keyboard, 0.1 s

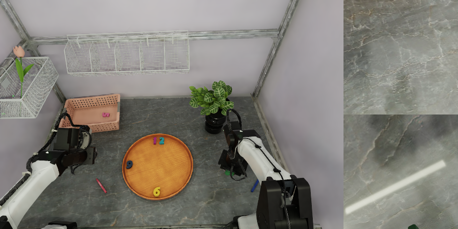R 223 785 356, 4 100 1, 89 -3 -46, 36. L -352 744 419, 5 83 55, 100 0 -8, 44. Camera 876, -1 76 64, 100 2 0

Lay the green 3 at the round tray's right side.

R> a18 f1 w5 i1 q10 j1 x4 L> x1
